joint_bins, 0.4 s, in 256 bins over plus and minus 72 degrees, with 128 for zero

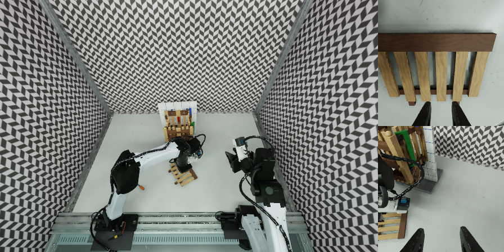R joints -2 36 47 -39 -24 -12, 239 -244 268, 82 37 -44, 41 -91 1, 38. L joints -53 121 100 -70 -1 7, 245 -15 70, -1 3 -100, -87 -50 -1, 22. Camera -113 -59 887, 63 1 -77, 0 -100 -1

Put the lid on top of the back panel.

128 128 128 128 128 128 106 128 129 123 134 128 128 61
